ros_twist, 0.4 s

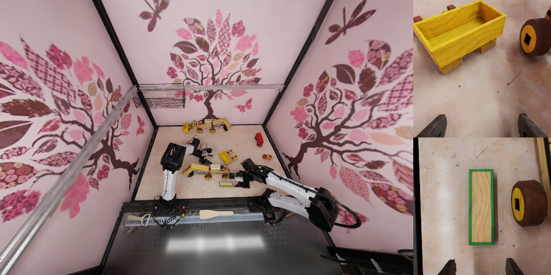R 126 -136 57, 4 49 -87, 100 -9 0, 44. L 334 23 26, -16 -85 -51, -98 18 0, 65. Camera -140 80 871, 64 -3 -77, -4 -100 0

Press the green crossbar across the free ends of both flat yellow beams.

right_twist: {linear: {x: -0.001, y: 0.033, z: -0.069}, angular: {x: -0.02, y: 0.02, z: 0.01}}
right_gripper: {position: 0.044}
left_twist: {linear: {x: 0.000, y: 0.000, z: 0.000}, angular: {x: 0.00, y: 0.00, z: 0.00}}
left_gripper: {position: 0.064}
